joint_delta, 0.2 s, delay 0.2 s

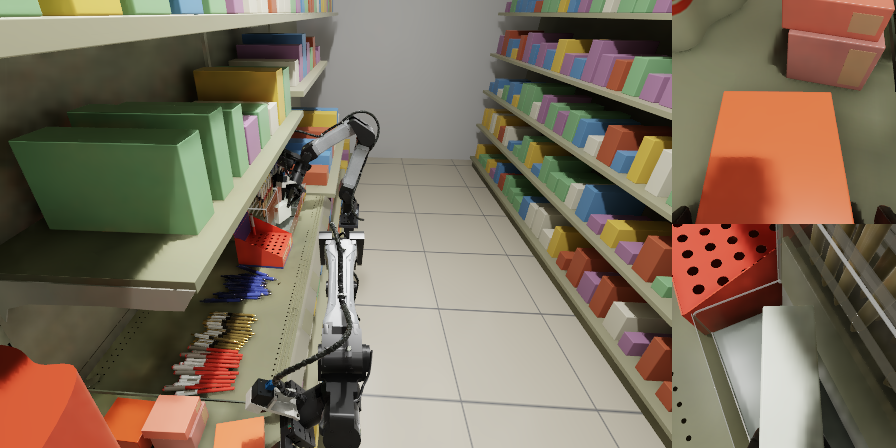R joints 5 72 41 -33 -38 -53, 261 -184 115, 30 64 -70, 91 -40 2, 22. L joints 94 122 100 -53 57 71, 109 771 150, 83 20 -52, 24 -97 3, 92. Camera -51 1125 804, 7 -86 -51, -100 -8 0

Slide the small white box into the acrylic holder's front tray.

R497525462549498497496 L485495481558494465501
